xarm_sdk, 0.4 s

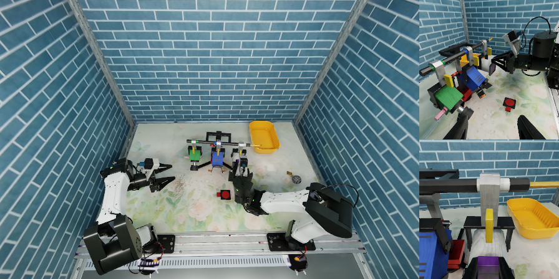R 306 -93 176, 99 -8 -10, -8 -100 0, 22. L 217 209 248, 33 -94 -12, -94 -34 1, 54. Camera -127 61 877, 64 -2 -77, -2 -100 1
right.set_servo_cartesian([306.0, -92.6, 176.1, 179.6, -84.1, -4.5])
right.set_gripper_position(201)
left.set_servo_cartesian([216.9, 209.3, 247.5, 177.1, -83.2, -67.4])
left.set_gripper_position(506)

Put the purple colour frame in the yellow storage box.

right.set_servo_cartesian([302.9, -94.8, 197.7, 181.3, -84.0, -6.2])
right.set_gripper_position(184)
left.set_servo_cartesian([217.0, 209.4, 247.6, 177.8, -83.2, -68.1])
